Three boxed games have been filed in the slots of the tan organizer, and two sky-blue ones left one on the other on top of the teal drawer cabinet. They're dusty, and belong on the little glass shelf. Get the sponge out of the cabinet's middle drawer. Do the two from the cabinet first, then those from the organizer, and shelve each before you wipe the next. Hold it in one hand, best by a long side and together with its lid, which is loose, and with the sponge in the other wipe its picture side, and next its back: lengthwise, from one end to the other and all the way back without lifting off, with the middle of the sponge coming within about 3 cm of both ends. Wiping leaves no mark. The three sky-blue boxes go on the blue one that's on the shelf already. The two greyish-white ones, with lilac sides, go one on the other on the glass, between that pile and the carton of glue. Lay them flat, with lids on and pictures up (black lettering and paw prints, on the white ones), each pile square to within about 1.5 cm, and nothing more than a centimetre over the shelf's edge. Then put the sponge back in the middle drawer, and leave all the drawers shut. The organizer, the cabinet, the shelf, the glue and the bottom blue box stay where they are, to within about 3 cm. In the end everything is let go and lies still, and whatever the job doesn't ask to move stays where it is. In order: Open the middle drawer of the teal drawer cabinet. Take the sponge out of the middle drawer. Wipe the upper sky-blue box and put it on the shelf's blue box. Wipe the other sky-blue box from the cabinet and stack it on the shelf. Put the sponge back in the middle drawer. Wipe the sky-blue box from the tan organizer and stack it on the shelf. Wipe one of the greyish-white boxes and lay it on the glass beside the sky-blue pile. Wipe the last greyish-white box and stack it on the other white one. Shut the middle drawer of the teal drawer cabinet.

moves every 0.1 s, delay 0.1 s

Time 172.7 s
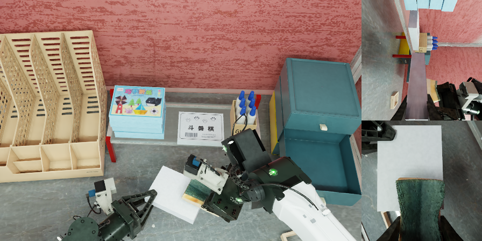C554 R520684329458589519543501590048 L489688332572504569502400503023

R508422490506497507500 L505488503518494513490
R510415489507498509500 L510485505531491530490
R523437481504505506500 L514488507541490545490
R534457476500513504500 L513493510545488553490
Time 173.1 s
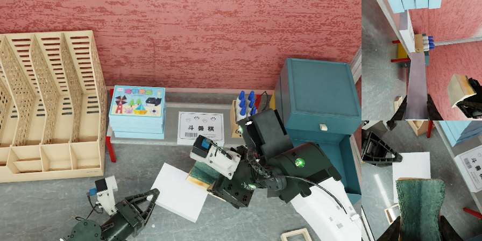C554 R522662331453584528544495590048 L492685333570500571514402487023

R547484473497521503500 L509498510545486558490
R555498476497528503500 L508503510544485561490
R561509474496532502500 L508504510542485563490
R562511475496534502500 L507504511542485565490
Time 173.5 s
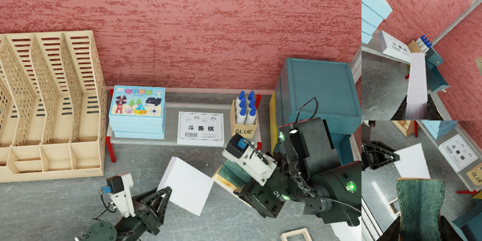C554 R537656324458582538561495579048 L497681334564499577558435451023

R561509478496534502500 L506503511541486566490
R560509478496533503500 L506503510540486567490
R558509480497532503500 L506503510538487568490
R557509481497531503500 L507503509536487569490
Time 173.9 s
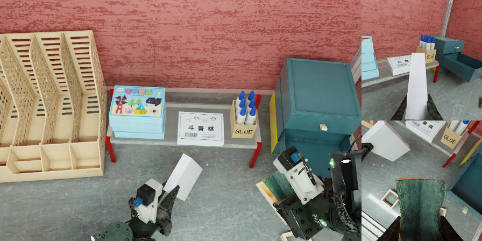C554 R558658317473583549586497552048 L500680336555499583583500445023

R536506486498521503500 L508503509534487570490
R516503491498510502500 L508503508533487571490
R499503495498502502500 L508504508531487572490
R497502496 L507504508529487573490
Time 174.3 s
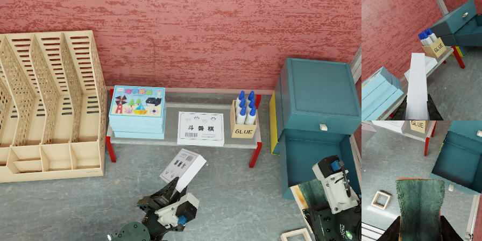C554 R571660314484583554595498531048 L505679337547500588567565464023

R498502497 L510504510525485569490
R498502497 L513504512522483566490
R498502497 L524506519513475552490
R498502497 L532508525506467539490
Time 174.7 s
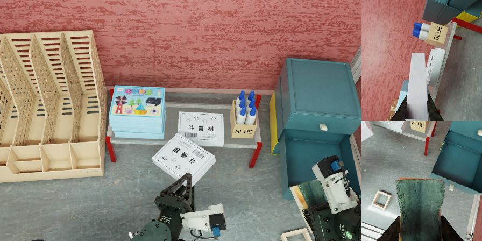C554 R570660313484583554595499531048 L511678340535500594520598493023

R498502497 L538510530500461525490
R498502497 L535512530497458517490
R498502497 L518515534496463512490
R498501498 L504517537496470509490
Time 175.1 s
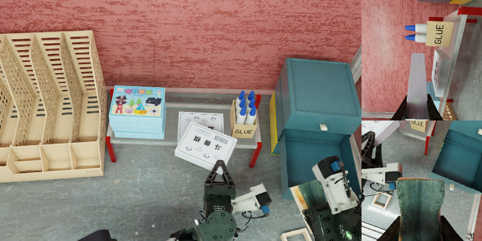C554 R570660313484583553595499530048 L528678350504498600503600502023

R498500498 L493520538496481508490
R498500499 L490519541497489506490
R498499499 L489516531497494507490
L493512518497497506490
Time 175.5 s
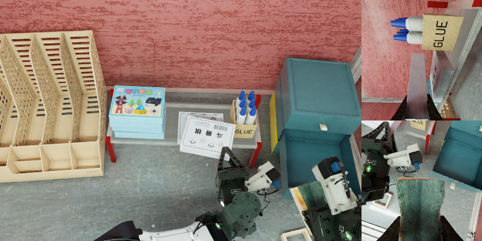C554 R570660313484584552595500530048 L530681361485499599502600501023

R499499500 L499509505497499506490
L503507501497500505490
L503507500497500505490
R498499500 L503507500497500505490
